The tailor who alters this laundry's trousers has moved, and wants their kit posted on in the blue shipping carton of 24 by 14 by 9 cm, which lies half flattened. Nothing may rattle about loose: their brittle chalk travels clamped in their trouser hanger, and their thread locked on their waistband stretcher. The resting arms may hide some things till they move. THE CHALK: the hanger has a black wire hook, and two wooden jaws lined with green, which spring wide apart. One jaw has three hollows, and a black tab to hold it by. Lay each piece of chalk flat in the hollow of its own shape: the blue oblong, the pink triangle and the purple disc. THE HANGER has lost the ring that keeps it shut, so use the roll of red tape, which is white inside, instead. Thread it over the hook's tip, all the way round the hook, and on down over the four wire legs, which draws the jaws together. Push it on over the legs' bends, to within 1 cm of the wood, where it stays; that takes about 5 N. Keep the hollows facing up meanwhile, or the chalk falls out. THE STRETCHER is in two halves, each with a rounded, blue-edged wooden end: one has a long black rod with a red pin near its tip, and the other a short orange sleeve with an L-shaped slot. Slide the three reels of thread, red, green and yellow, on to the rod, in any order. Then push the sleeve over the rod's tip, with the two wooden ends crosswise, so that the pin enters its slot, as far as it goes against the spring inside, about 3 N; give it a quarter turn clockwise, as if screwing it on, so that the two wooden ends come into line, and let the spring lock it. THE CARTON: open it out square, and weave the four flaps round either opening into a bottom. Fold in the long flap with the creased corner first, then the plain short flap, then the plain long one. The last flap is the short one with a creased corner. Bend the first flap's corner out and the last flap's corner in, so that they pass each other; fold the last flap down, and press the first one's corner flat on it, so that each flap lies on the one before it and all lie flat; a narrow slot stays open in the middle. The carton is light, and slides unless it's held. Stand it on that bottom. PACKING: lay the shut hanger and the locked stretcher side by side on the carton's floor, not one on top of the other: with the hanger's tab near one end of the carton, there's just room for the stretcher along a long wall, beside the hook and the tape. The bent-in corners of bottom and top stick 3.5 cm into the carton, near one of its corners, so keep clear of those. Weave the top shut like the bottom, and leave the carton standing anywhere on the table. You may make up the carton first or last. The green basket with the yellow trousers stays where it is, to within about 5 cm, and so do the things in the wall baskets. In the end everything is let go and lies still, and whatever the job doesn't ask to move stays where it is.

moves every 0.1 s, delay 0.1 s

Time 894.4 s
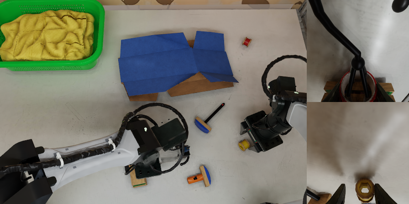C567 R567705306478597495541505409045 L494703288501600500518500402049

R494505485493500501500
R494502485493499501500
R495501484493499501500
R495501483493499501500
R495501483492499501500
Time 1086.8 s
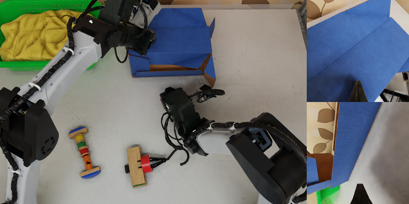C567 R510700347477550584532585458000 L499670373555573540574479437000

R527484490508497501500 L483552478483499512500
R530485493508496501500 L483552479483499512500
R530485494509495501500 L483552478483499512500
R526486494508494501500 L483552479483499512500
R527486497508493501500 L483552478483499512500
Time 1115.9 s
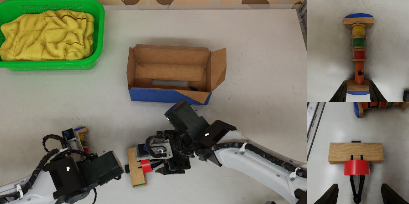C567 R499695289441580491483498599067 L451697288483590540593501537036

R500499497 L502499501
R500499498 L502499501
R501500498 L502499501
R501500498 L502498501
R501500498 L502498501
R501500498 L502498501
R496506496 L501506505501499499500
R491511495 L500512509
R489513495 L500514510
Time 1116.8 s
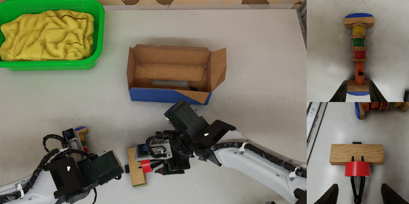C567 R498695289441580490482499598067 L450698288482590540593502537036

R490513497 L499515508
R492512499 L500514507501500498500
R494512499500503500500 L500513506
R496513498499503499500 L500512506
R498513498499503498500 L500512505
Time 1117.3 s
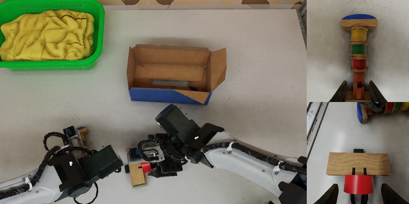C567 R493698288440579489480499598067 L449702291482590539592502538036

R499515497499503498500 L500512505
R499515497500503498500 L499512504
R501513498500503498500 L500509504
R502511499500503497500 L500507503
R504509500500503497500 L500504502
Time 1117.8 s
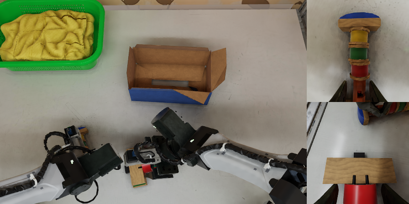C567 R491701287439579488480500598067 L449705292482590539592502538036

R504508500500503497500 L499504500
R504508500500502498500 L498504499
R504507500500502498500 L498504499
R504507500500502498500 L499503500
R505507500500502498500 L499503500
R505507500500502498500 L499502500
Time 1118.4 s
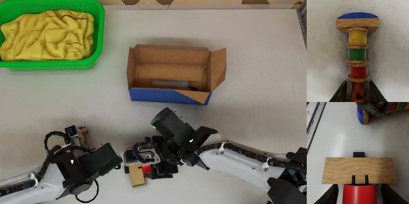C567 R491701287439579488481500598067 L449706293483590539592501538036

R505507500500502498500 L499502500
R505507500500502498500 L499502500
R505507500500502498500 L499502500
R504506500500502498500 L499503499
R504505500500502498500 L499502500
R502503500 L498502500
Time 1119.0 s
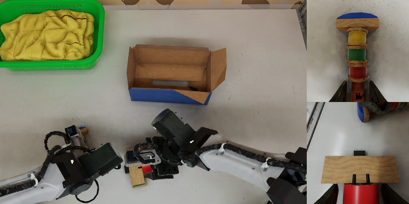C567 R492702287440579489481500598067 L449706293483590540593501538036

R502502500 L499502500
R502502500 L499502499
R502502500 L499502499
R502502500 L499502499
R502502500 L499502499
R502501500 L499502499
R501501500 L499502500
hold
